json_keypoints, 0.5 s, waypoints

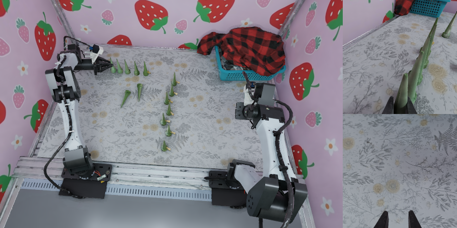R 259 -327 156, 56 0 -83, -1 -100 0, 22. L 561 314 55, 34 -91 -26, -92 -37 10, 13. Camera -186 -38 876, 49 1 -87, 6 -100 2
{"right": {"points": [191.6, -326.8, 255.1, 258.9, -306.3, 155.6, 258.6, -348.4, 155.7]}, "left": {"points": [520.4, 422.4, 85.9, 545.5, 307.4, 57.0, 576.2, 319.9, 53.6]}}

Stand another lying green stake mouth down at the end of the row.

{"right": {"points": [191.5, -326.8, 254.9, 258.8, -305.9, 155.5, 258.6, -348.7, 155.5]}, "left": {"points": [510.8, 437.2, 94.8, 527.8, 319.3, 66.0, 574.0, 338.0, 60.4]}}
